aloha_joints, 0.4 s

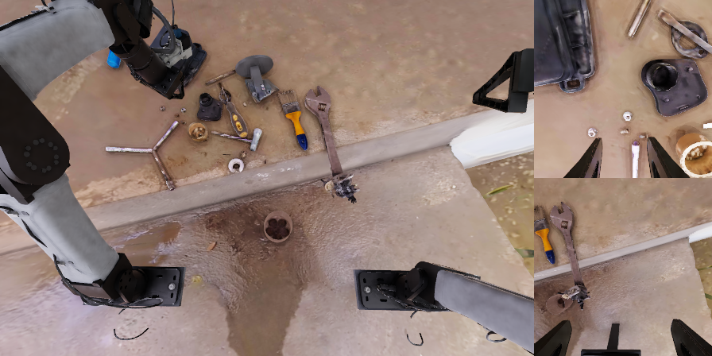R joints -13 77 98 -84 -6 -11, 273 -345 531, 45 1 -89, -1 -100 -1, 90. L joints -4 120 102 -56 3 26, 471 256 324, 28 -7 -96, -50 -86 -8, 42. Camera 44 2 786, 37 1 -93, 2 -100 -1
[-0.077, 2.098, 1.784, -0.971, 0.049, 0.458, 0.45, -0.229, 1.348, 1.707, -1.474, -0.112, -0.197, 0.98]

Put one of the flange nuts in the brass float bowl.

[-0.060, 2.183, 1.728, -0.895, 0.081, 0.556, 0.27, -0.229, 1.348, 1.707, -1.474, -0.112, -0.197, 0.98]
